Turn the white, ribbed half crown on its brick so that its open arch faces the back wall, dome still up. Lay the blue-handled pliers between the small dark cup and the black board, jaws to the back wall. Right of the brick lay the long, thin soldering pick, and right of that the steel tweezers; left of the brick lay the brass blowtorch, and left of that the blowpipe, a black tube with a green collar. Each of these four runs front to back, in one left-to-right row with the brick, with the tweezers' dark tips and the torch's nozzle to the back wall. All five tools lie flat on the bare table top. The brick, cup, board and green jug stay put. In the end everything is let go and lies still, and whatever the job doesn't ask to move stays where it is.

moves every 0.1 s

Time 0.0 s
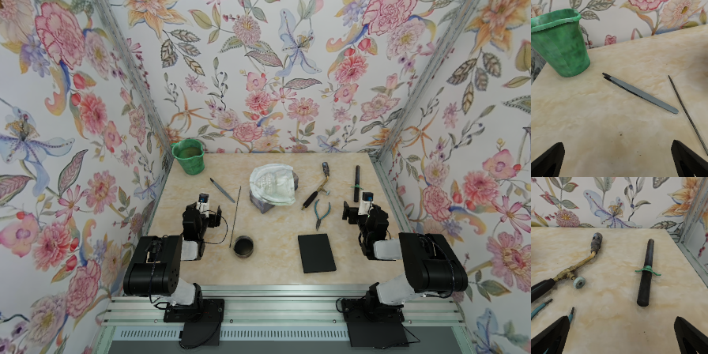C550 R597703380504529596600496497092 L438705380501535594598516493092

L514496507500505486500
L528492515501510471500
L542485531499516455500
L551479544497520445500
L553473547493523439460
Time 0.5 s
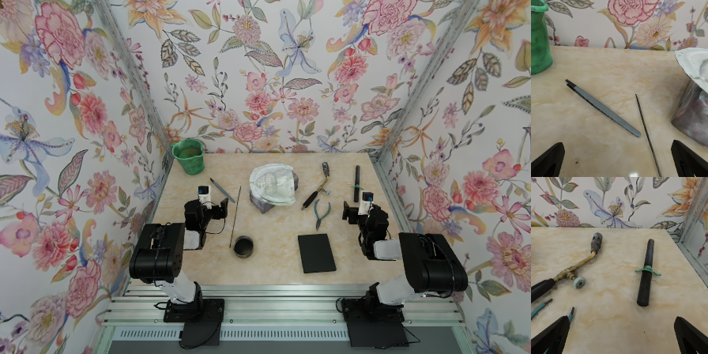C550 R597703380504529596600496497092 L449703390527532591595477480083

L553473543489526437460
L550479532481529439461
L548483525476532441482
L543488515470535446490
L538492508466537450500
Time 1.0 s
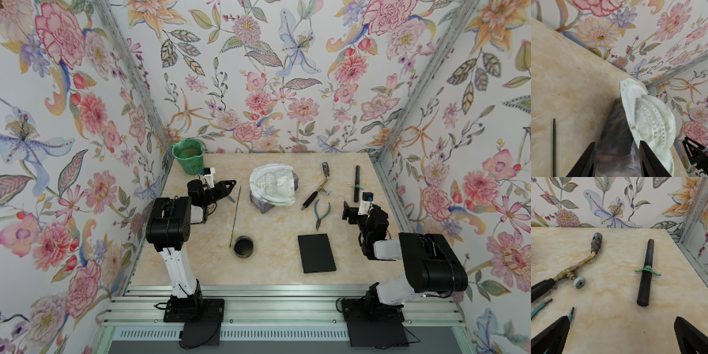C550 R597703380504529596600496497092 L466699406571516568547416471035

L532500500461539457500
L528505496458540462500
L524509498467533474500
L521512501477524485500
L515506498487515493500
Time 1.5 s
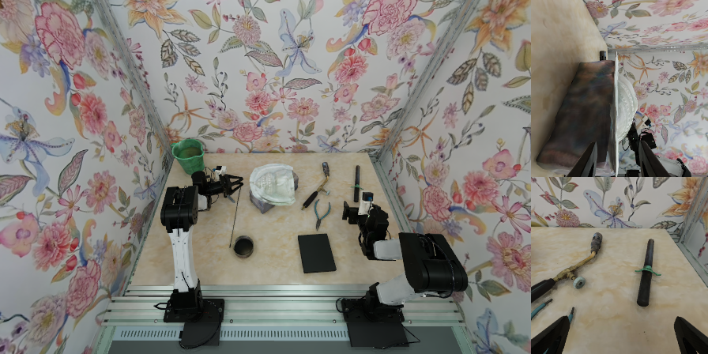C550 R597703380504529596600496497092 L474703411593504536505400497035

L509501497494509496500
L506501495496506498500
L504503497498504499500
L503503498499503499500
L502503499
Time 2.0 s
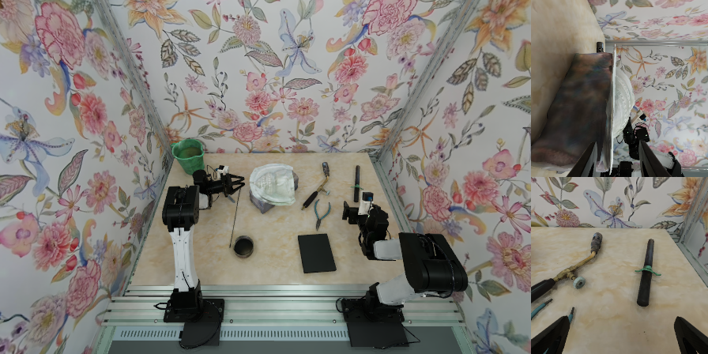C550 R597703380504529596600496497092 L476702410596503529502400502035

L502503499
L502502500
hold
hold
hold
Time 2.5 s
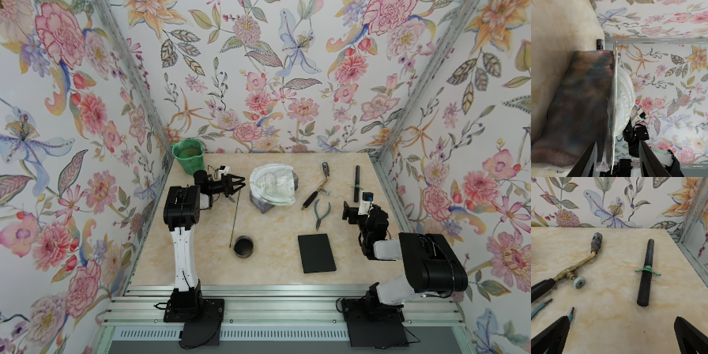C550 R597703380504529596600496497092 L476703410596502527502400502035

hold
hold
L507501505499499500500
L515502509499498500500
L524502510
L528502510498499500500
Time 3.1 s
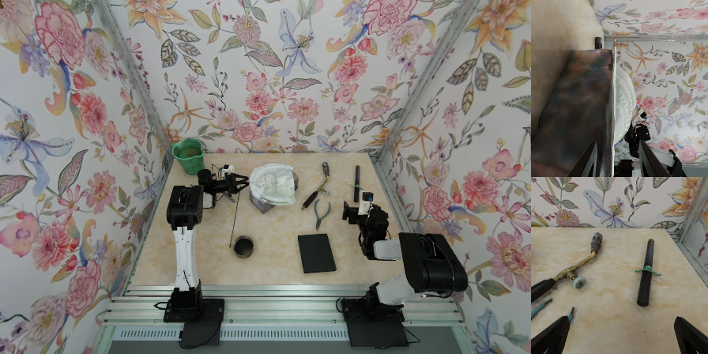C550 R597703380504529596600496497092 L482703411597502525502400501035

L522502508
L515502508498498500500
L506503506498497500492
L501503506498497500492
L498503506498496500495
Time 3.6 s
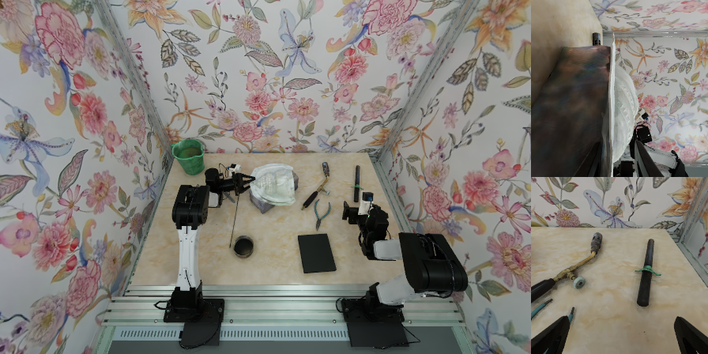C550 R597703380504529596600496497092 L488703411597502524502400501027

L497502505498496501500
L497502505498497501500
L497502505498497501500
L498500504
L499498503
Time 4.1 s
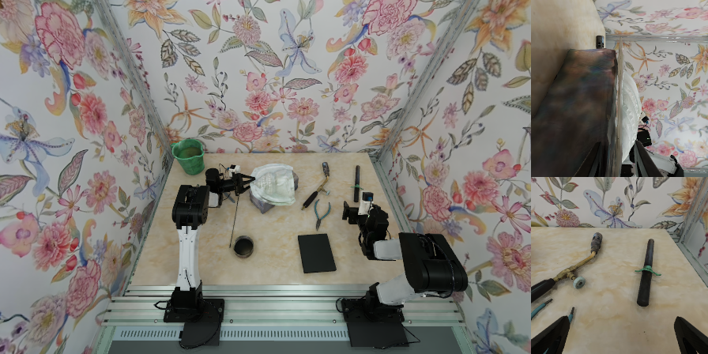C550 R597703380504529596600496497092 L488704412597503526502400504027

L499497502
L500496501
L500495500
L500495500
L500495500
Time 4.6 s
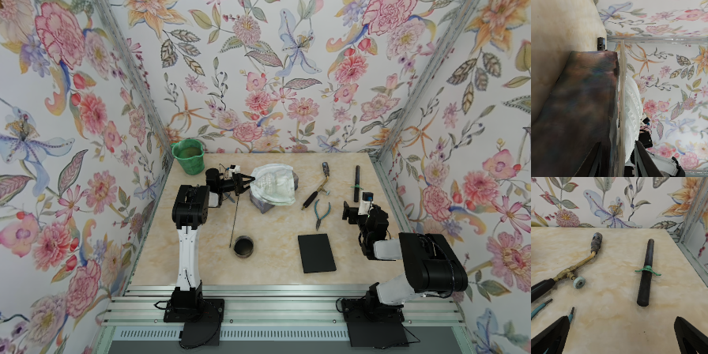C550 R597703380504529596600496497092 L488705413596504526503400504027

L500495500
L500495499
L500496499
L500496499
L500496499
L500496499
L500496499
L500498499
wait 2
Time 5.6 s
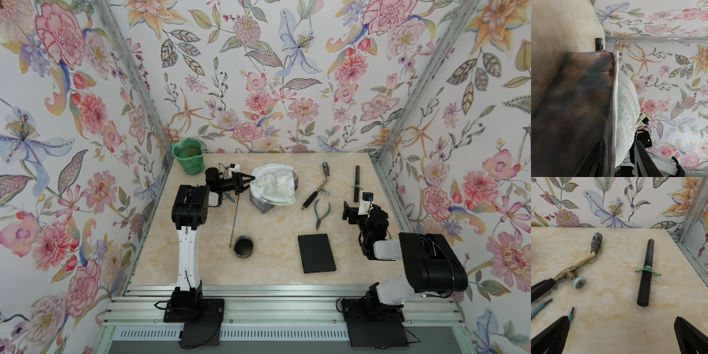C550 R597703380504529596600496497092 L488703413596503527503400503027

hold
L501501500500500499474
L501501500500500499474
L500502500500500500490
L499503500
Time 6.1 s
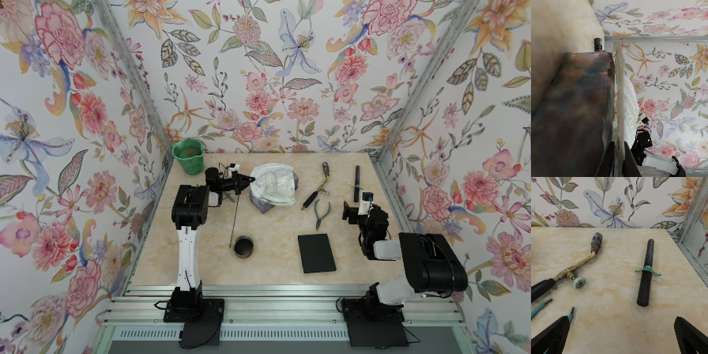C550 R597703380504529596600496497092 L488703413596503527503400502004

L500503499
L500503499
L497492507501494499497
L494481515502489499497
L493473506503476499497
L492464495505465498497
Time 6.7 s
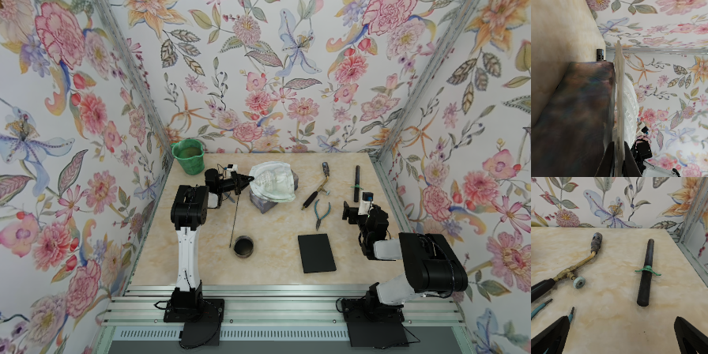C550 R597703380504529596600496497092 L486703413592504539503400505004

L492465485505457498497
L497467485508454499497
L497475487507451499497
L493482488506448499497
L491483489506447499497
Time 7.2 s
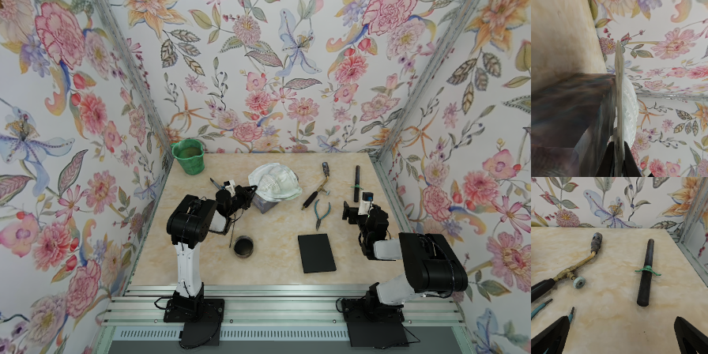C550 R597703380504529596600496497092 L490702400562511577504401510004

L490480489507446500497
L492478488508446500497
L494477486508446500497
L494480487507445500497
L494483489506444500497
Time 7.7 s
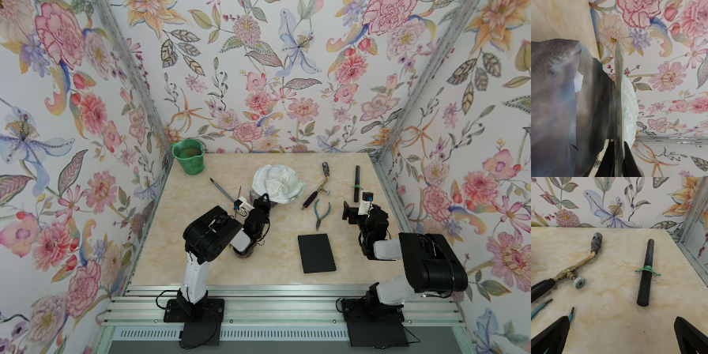C550 R597703380504529596600496497092 L501699390517509598505400508004

L500487494506446499497
L507499493504450498497
L508514495501464499497
L508523496500477499497
L499525498499486501497
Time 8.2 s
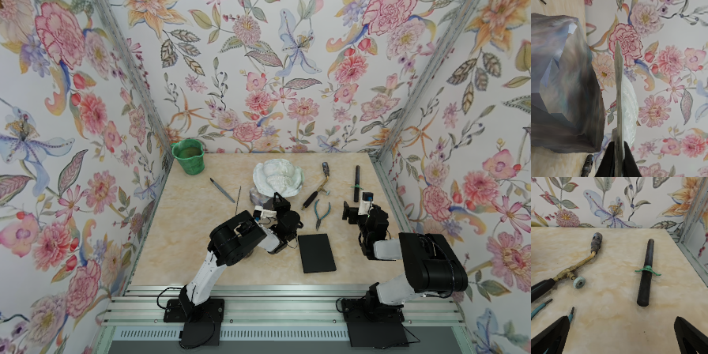C550 R597703380504529596600496497092 L510697388478503597499400502004

L493524500499490502497
L493515500499494502497
L496507501500496501497
L496506501499496502497
L497506501499496502497
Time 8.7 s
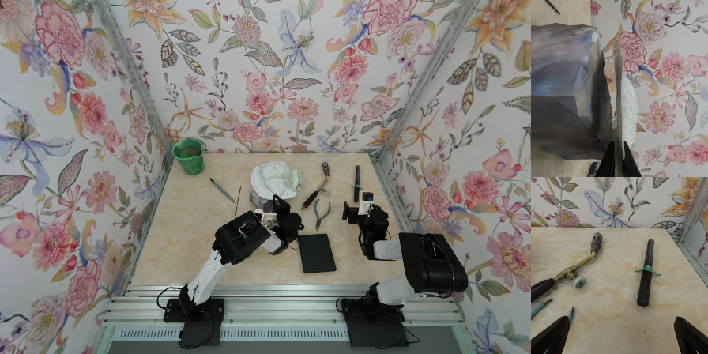C550 R597703380504529596600496497092 L509701388472503596499400503004

L497506501499497502497
L498507501499497502497
L498506501499498502497
L498506500
L498505500499499502497
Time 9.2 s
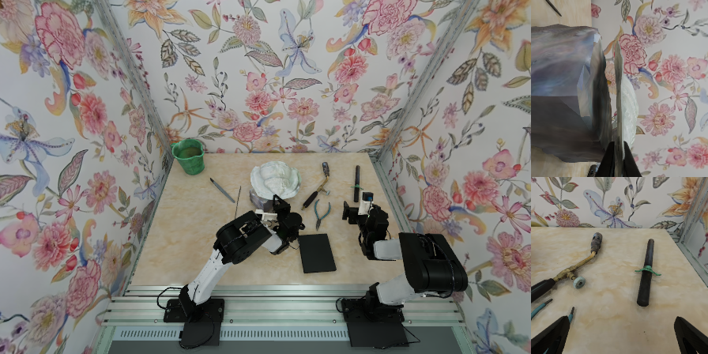C550 R597703380504529596600496497092 L509701388471502596498400502004

L498505500498499502497
L498504500498499503497
L498504499498499503497
L498504499498499503497
L498504499498499503497
L498504499498500503497
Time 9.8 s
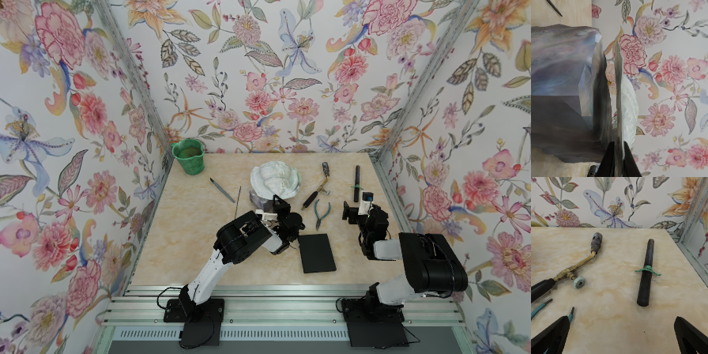C550 R597703380504529596600496497092 L509701388470502595498400502004

L498504499498500503497
L498504499
L498503499
L498503499
L498502500
L499502500
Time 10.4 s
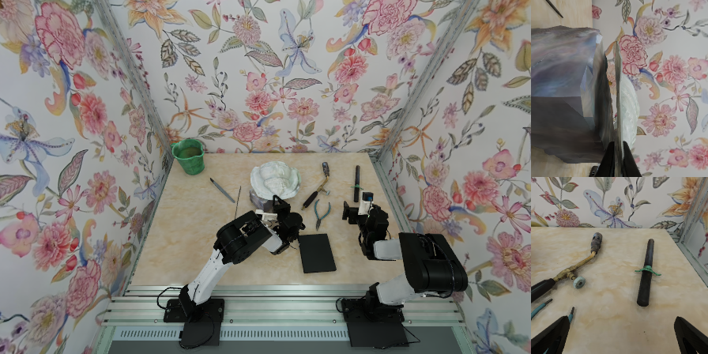C550 R597703380504529596600496497092 L509702388470503595499400502004

L499501500
L499501500
hold
hold
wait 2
R498524498487505509500 L500498501500500500531
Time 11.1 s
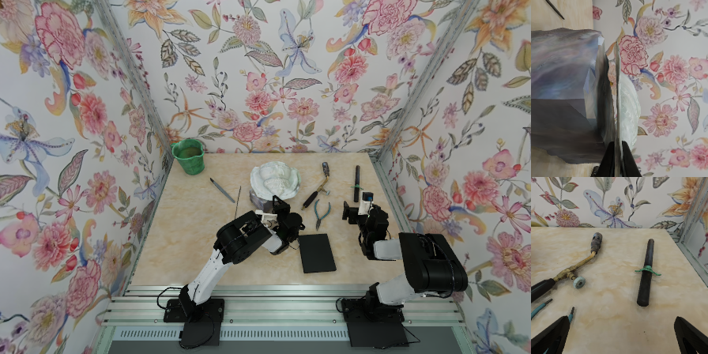C550 R597703380504530595600497497092 L509703388470503595501400504008

R496549495473510519500 L500495501500500500531
R483555504463515527500 L502492499502500497522
R473552512458520530500 L505489498504501494500
R466543507456525527460 L509488490505501493500
R467539493453530523460 L512487484505502493500
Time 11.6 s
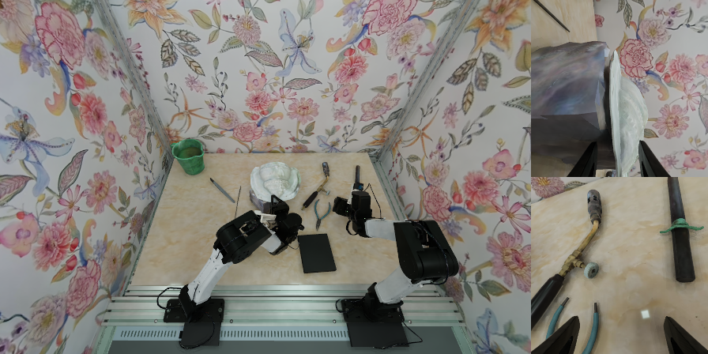C550 R586714389501564577595523480064 L507705387467505594508401508034

R472532472451534515460 L516486473505502492500
R476525458451537508477 L520483465506502491500
R481510446454539500486 L510476465504501493500
R485498438457540493500 L497470470503500495500
R487497453468530490500 L467464487501498498500
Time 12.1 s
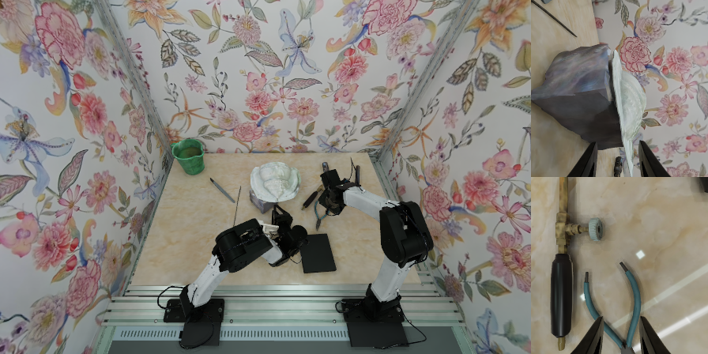C550 R569714384512592538577516438031 L507704375469505595515402510034

R488499471479520490500 L445461502499496501500
R498505479487512491500 L431466515497495504500
R506506483491508492500 L431469524496496506500
R510503487494505493500 L436476530494498509500
R509501492496503494500 L440480533493499511500
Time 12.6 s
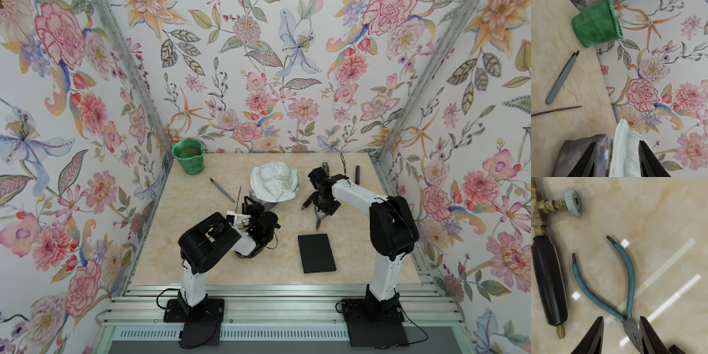C550 R566714379519595524569505428031 L474696380454508588528407524034

R507501495497502495500 L443482541492499511500
R506501496498502495500 L446482546492499510500
R505501497498501496500 L449484553493500510500
R503501497499501497500 L453482560495501509500
L456486565497501507500
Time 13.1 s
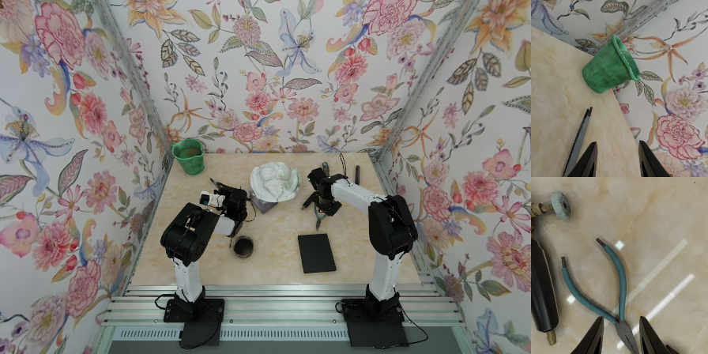C550 R567714378523595522568500426031 L444693397440513579540419543034

L457494567496501507500
L467497556499501504500
L477494545503502501500
L495491529506504499500
L506488520507505498500
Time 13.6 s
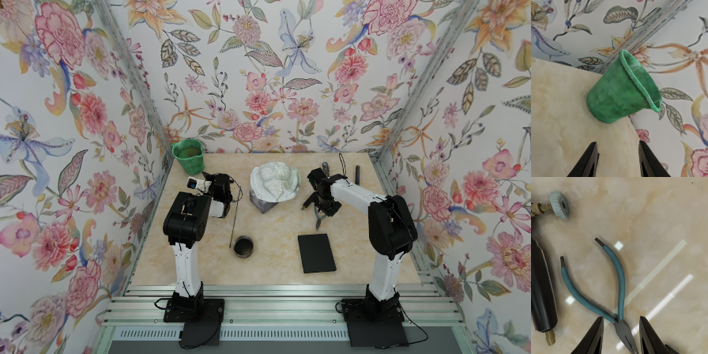C550 R567714378524595522568500426031 L427697412434515573542426553034

L512486514508505497500
L513484513509505496500
L513484513510505496500
L512484512510505496500
L511485511509504496500
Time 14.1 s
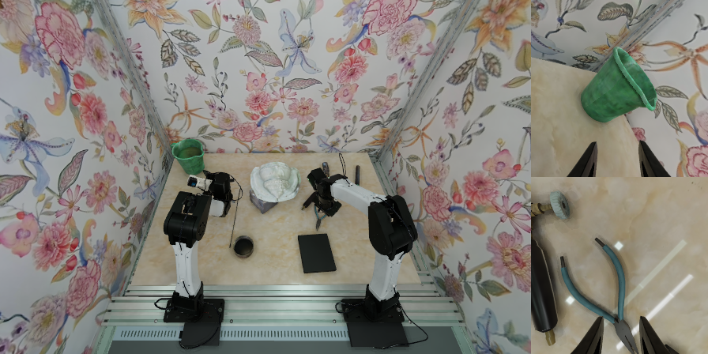C550 R567714378524595522568500426031 L429695414436514576544426550034

L508490507507503497500
L505494504505501497500
L502498501503500498500
hold
hold
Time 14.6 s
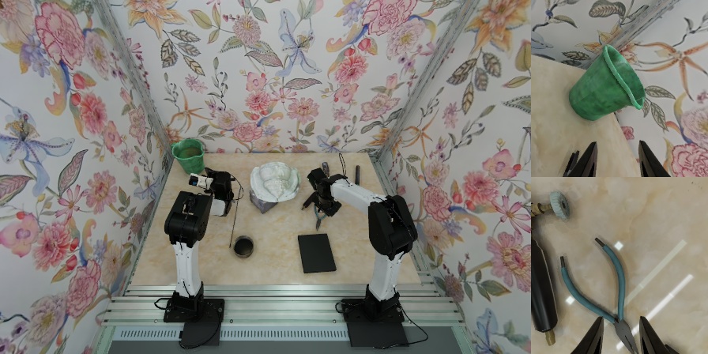C550 R567714378524595522568500426031 L430693416438511577543422545034

hold
hold
hold
R500509506501500501500
R501518512503500502500
R503528510
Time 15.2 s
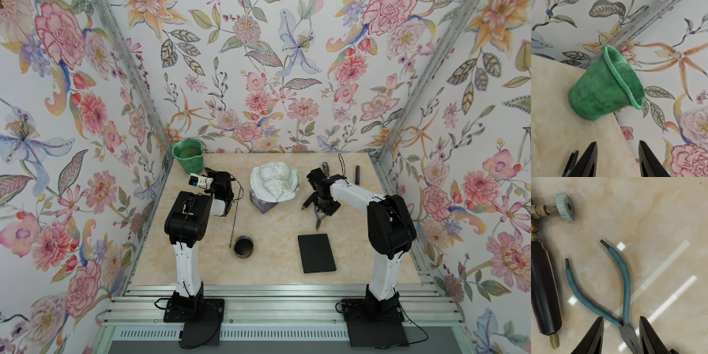C550 R566716380523594524568502426031 L431693416438511578542421545034

R507536504499500500500
R509532499
R509525498497500499500
R508516499498500500494
R506513500498500500494
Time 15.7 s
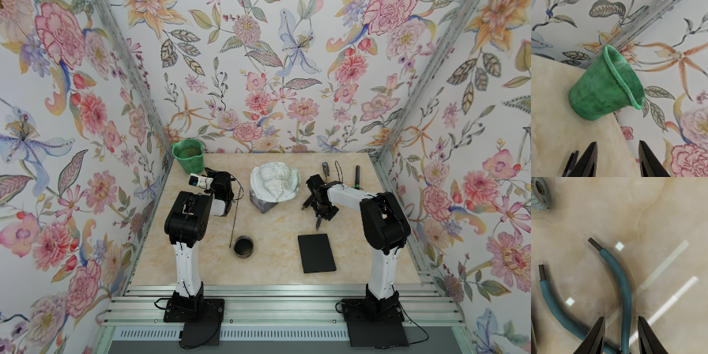C550 R568725380524594523568501426027 L431693416438511577542421545034

R506510499
R506509497
R506507496
R506506496
R506506496
R506506496
R505506496
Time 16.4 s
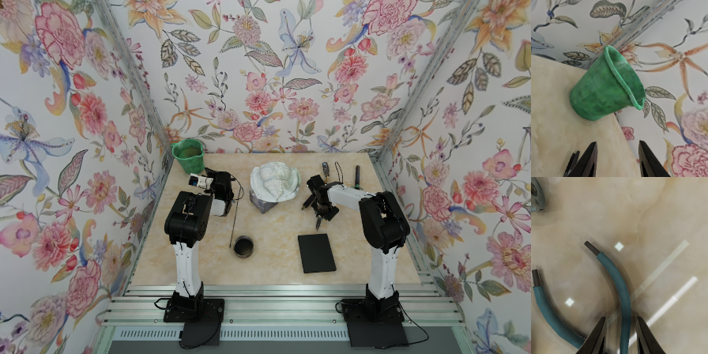C550 R569727380524595522567500426026 L430693416437511577542422546034

R503504497
R501503498
R501503498
R501503498499500501475
R501503498499500501475
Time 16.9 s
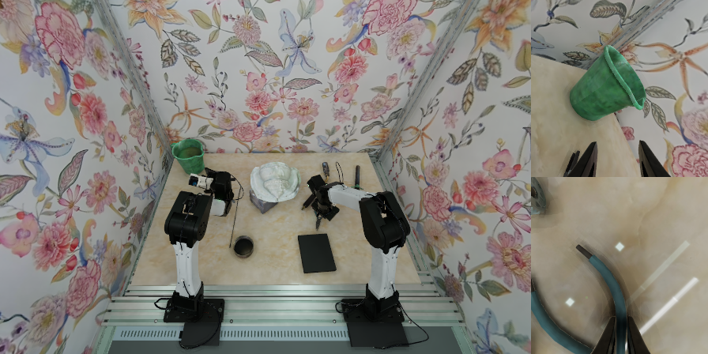C550 R569727380524594523568501427009 L430693416437511577542422546034

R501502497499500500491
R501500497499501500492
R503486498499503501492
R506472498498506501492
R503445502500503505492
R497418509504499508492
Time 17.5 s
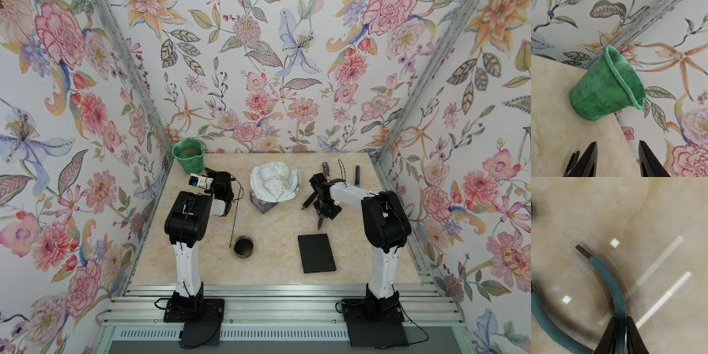C550 R571723380523596517566498425004 L430693416437511577542422546034

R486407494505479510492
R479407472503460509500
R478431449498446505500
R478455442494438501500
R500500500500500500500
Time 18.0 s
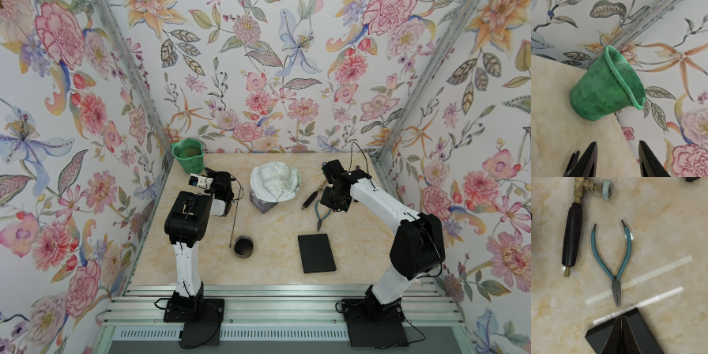C550 R566696370505597526591506459000 L430693416437511577542422546034

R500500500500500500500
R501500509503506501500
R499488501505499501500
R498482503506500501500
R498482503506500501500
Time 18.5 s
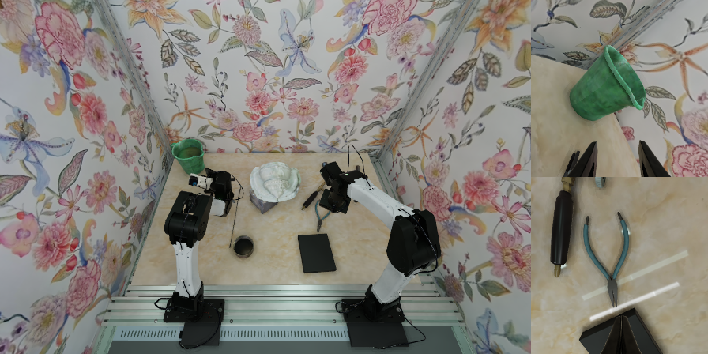C550 R567700370506597522590504457000 L430693416437511577542422546034

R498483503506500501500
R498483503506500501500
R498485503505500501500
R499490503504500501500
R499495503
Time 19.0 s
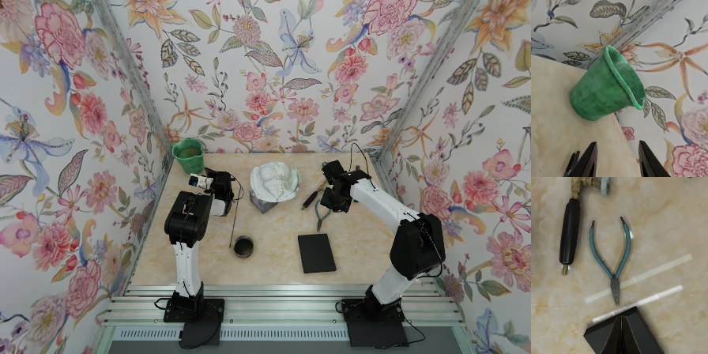C550 R567697371505597525590507457000 L430693416437511577542422546034

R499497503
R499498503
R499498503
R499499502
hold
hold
